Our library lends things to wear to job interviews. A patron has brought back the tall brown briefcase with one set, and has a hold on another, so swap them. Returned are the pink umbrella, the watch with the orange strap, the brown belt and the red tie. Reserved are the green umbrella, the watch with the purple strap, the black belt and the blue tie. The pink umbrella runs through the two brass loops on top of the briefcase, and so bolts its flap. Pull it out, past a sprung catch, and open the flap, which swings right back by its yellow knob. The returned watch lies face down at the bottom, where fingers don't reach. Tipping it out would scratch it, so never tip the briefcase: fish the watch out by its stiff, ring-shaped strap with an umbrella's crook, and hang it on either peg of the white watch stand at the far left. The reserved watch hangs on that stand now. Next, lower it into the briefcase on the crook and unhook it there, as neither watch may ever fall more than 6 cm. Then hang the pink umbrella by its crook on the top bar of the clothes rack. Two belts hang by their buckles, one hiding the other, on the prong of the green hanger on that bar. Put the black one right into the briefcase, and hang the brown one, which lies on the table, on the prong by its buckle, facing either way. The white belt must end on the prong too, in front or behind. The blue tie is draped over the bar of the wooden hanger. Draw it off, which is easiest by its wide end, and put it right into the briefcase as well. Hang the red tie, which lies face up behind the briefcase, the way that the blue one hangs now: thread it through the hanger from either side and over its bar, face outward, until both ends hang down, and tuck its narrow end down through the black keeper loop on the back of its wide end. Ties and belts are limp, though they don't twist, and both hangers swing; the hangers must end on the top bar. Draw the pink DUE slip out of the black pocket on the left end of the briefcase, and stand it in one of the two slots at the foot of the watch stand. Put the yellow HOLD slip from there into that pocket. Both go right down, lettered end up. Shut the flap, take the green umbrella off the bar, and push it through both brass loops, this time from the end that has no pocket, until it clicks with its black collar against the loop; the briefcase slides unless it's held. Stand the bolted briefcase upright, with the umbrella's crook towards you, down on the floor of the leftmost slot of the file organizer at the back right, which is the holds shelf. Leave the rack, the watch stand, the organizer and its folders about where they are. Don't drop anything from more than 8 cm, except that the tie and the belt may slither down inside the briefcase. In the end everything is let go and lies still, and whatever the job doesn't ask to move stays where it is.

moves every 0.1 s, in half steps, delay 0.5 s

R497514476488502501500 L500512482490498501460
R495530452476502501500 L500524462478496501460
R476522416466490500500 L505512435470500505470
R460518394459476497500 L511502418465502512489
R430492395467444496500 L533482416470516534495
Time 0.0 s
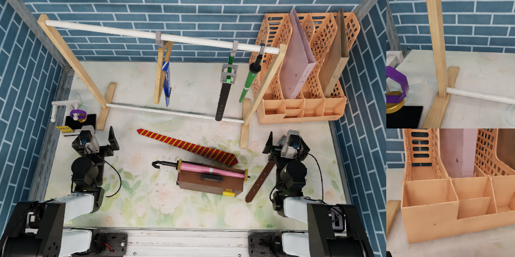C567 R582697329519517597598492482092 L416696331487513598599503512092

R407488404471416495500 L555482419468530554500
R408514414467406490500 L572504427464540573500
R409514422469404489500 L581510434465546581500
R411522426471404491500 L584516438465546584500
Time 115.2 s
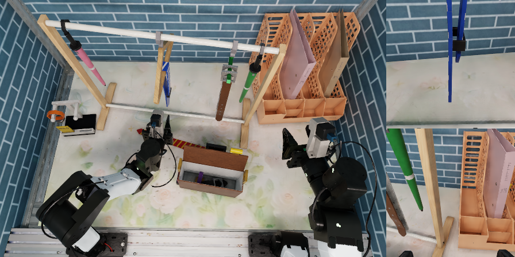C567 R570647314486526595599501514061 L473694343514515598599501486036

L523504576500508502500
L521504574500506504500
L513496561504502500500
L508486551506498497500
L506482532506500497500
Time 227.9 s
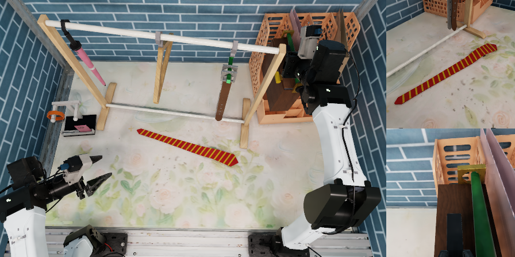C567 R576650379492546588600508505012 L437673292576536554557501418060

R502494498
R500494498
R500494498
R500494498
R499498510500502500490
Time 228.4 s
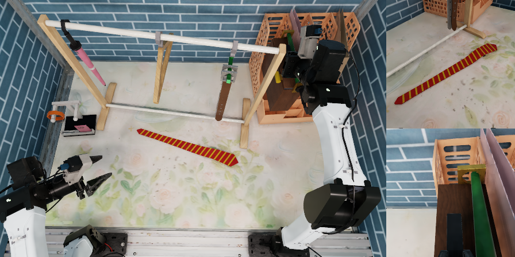C567 R576650380492546588600508505012 L437673292576536554557501418060

R500502520
R496504535
R495514545
R496526553492502501490
R496534555490502501490
R496536557488502501490
R496536553490502501490
R495526547492502503490
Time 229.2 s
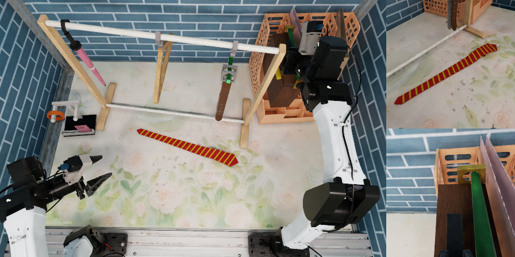C567 R576647382492544590600507505012 L437673292576536554557501418060

R495516541496500502490
R497516525
R497518510
R496514502500500502490
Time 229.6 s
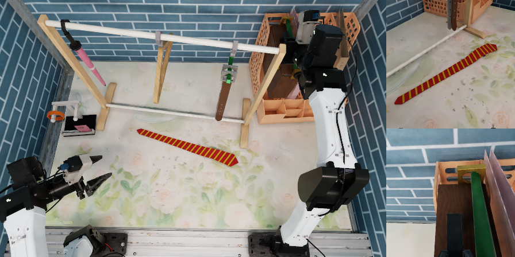C567 R575647391492544590600507505012 L437673292576536554557501418060

R496508502506500501490
R496520502506500501490
R498528500506500501490
R498520496508500501490
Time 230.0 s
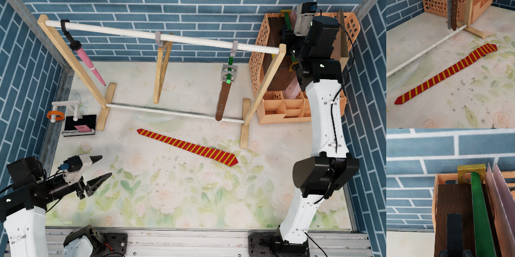C567 R575646397492543590600507506012 L437673292576536554557501418060

R497502494514500500490
R497490494518502502490
R497484494522502501490
R497488494522502501490
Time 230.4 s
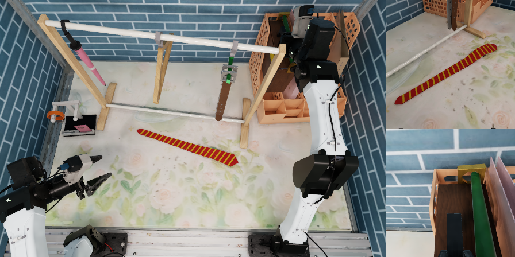C567 R575654399492545589600507505012 L437673292576536554557501418060

R497500494518502502490
R498518496512500501490
R498530496508500501490
R498530496506502501490
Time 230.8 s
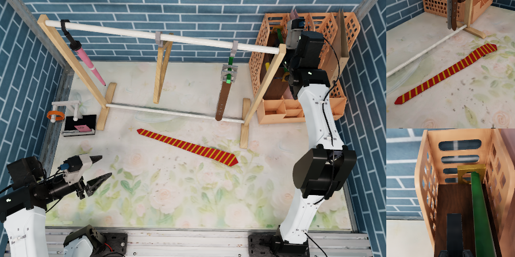C567 R575665399492548588600508505012 L437673292576536554557501418060

R498528498506502501490
R500522500506500495490
R500520500507500487490
R496514498504500485490
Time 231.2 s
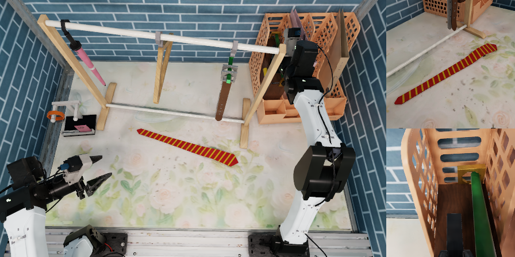C567 R575673399492546588600507505012 L437673292576536554557501418060

R492510497502500486490
R498508496503502488490
R502508496503502490490
R502508496503500492490
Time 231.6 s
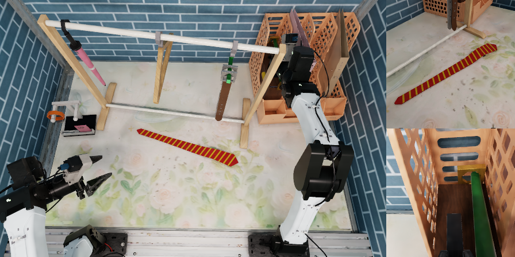C567 R575677398492546588600507505012 L437673292576536554557501418060

R502506496501500492490
R502506496501500494490
R502506496501500494490
R504506496501500494490
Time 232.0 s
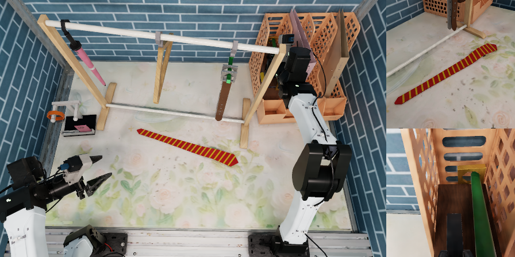C567 R573678398494546589600504505012 L437673292576536554557501418060

R504502496
R502498498
R500496498
R500494498
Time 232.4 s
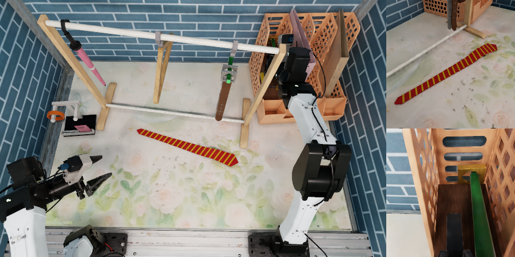C567 R573678398494546589600503505012 L437673292576536554557501418060

R500494498
R500496498
R500496498
R500496498
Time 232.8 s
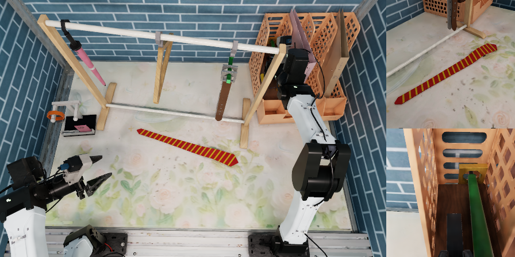C567 R574679398496546589600499505012 L437673292576536554557501418060

hold
hold
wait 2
R500498500500500500527
R500498500500500500527
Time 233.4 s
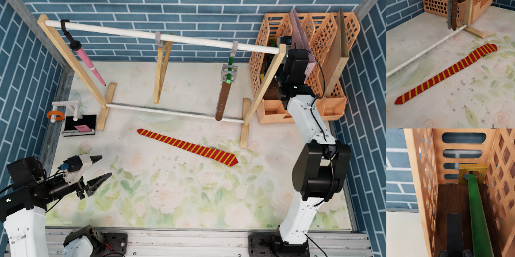C567 R574679398496545589600500505012 L437673292576536554557501418060

R500506498498500500521
R499566494480500500500
R499628494464500502500
R501648492456500501500
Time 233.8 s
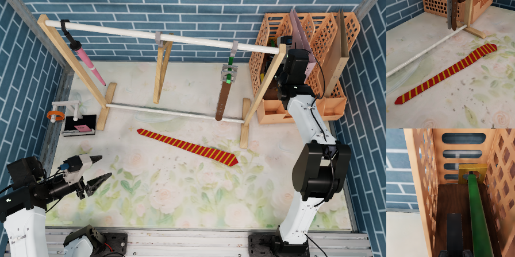C567 R574678398495545589600500505014 L437673292576536554557501418060

R500622486456500501500
R499584478456500501500
R501518474470500501500
R502454480486500502500
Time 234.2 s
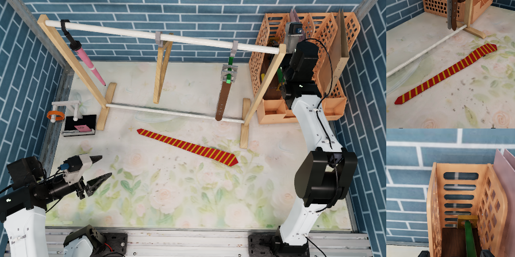C567 R573659399496527596600498505037 L437673292576536554557501418060

R503452455488498501500
R502468425486496502500
R503468387488496499500
R507458366492498499500
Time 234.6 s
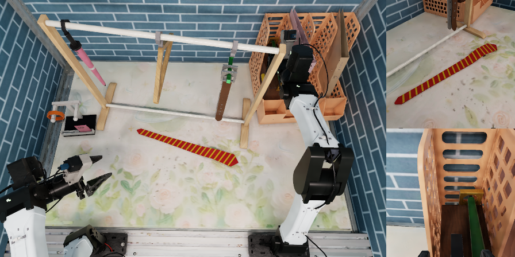C567 R574670399496539592600499505037 L437673292576536554557501418060

R509462354490496501500
R509470352488496501500
R506490344484492502508
R506508338482490502508
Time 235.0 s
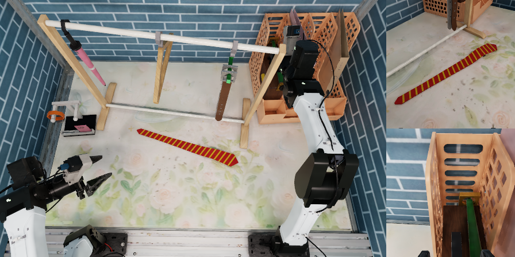C567 R573663392495541591600499506037 L437673292576536554557501418060

R505520332480486502505
R505524330480484502500
R490526338484478502500
R474532346486474502500
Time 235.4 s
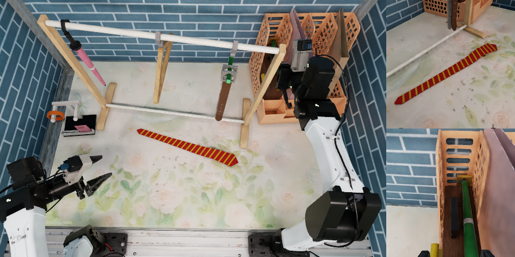C567 R575655373495540591600499506039 L437673292576536554557501418060

R439548368486462502500
R411560387484454502500
R384570417488446499500
R368572437492442499500
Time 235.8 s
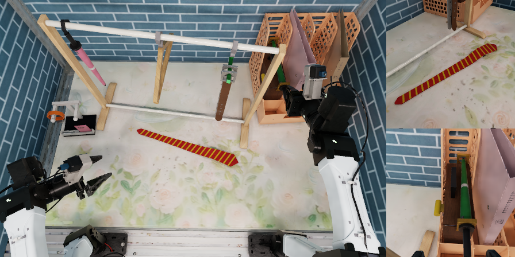C567 R577653348492542591599498510045 L437673292576536554557501418060

R358584454490440499500
R361588468490442499500
R361582478494446499500
R361582484496450500500
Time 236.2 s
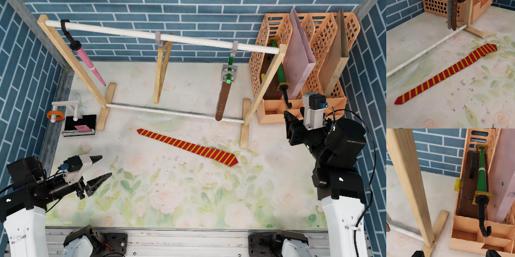C567 R570654330479540589597496525045 L437673292576536554557501418060

R362578490498454500500
R367572499498460502500
R369564513500464504500
R370556523502468504500
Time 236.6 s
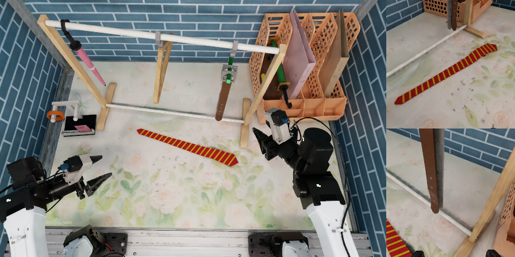C567 R548666324453544577584496553045 L437673292576536554557501418060

R370562525502468504500
R368560529502466502500
R369560531502466502500
R370564527500466502500
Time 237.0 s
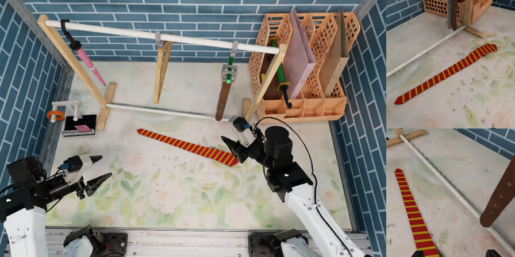C567 R524679324436545562568496573045 L437673292576536554557501418060

R372570523498466500500
R375578518494466499500
R387580515492470497500
R400582509487472493500
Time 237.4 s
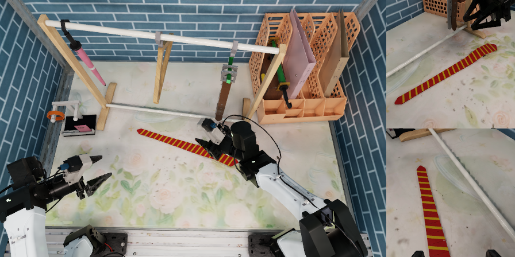C567 R502693328426547549554497584045 L437673292576536554557501418060

R432560506489482495500
R458540507491490495500
R487526495489494495500
R495522493489496495500
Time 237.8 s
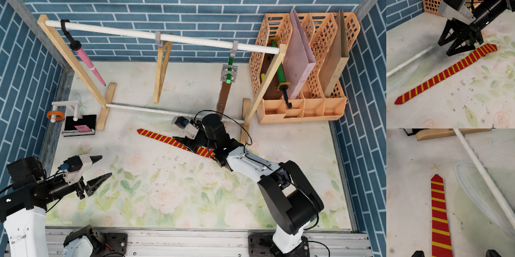C567 R479706335419547535538496592045 L437673292576536554557501418060

R500526486487496493500
R502528484487496493500
R502528484487496493500
R502528486487496493500
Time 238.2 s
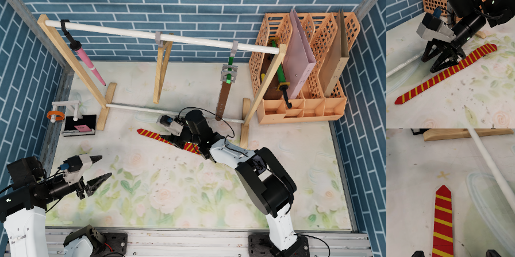C567 R470711338417546531533495594045 L437673292576536554557501418060

R502528486487496493500
R503524488489498495500
R503516490494498497500
R501506494
hold
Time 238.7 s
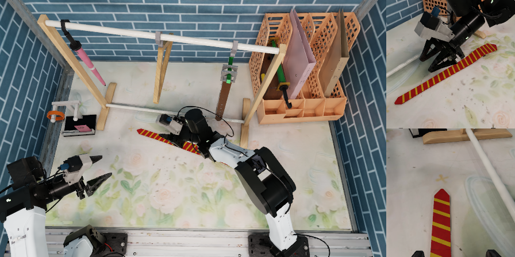C567 R469711338417546531532496594045 L437673292576536554557501418060

hold
hold
hold
R491504509502504502500
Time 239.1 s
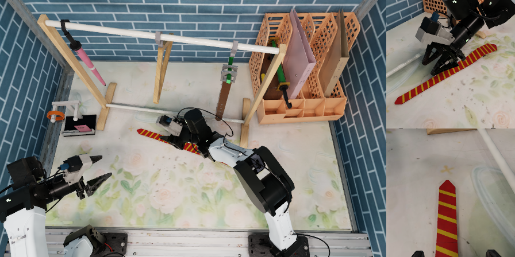C567 R469714337417549528531499595045 L437673292576536554557501418060

R482510518502510504500
R470522522502510504500
R465528526504510504500
R463526526504508504500
R465524526504508504500
R470516524504506504500
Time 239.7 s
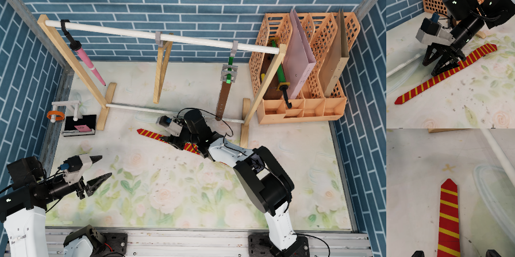C567 R469715336417550527531500595045 L437673292576536554557501418060

R478512521505506506500
R485512514504504504500
R489514505502500502500
R491506507
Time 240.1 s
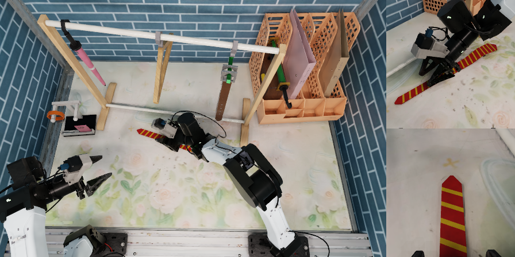C567 R464722337418551527532501595045 L437673292576536554557501418060

R495502507
R496502504
R498502504
R498502504500502500460
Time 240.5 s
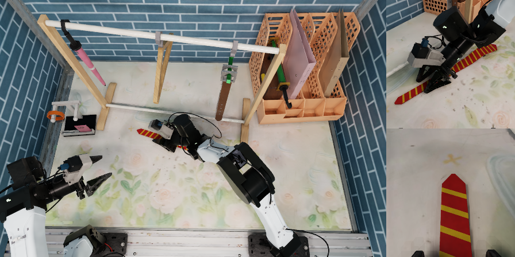C567 R461727338418551526531501595045 L437673292576536554557501418060

R498502504500502500460
R498502504502502500475
R500502504502502500477
R500502504500502500477
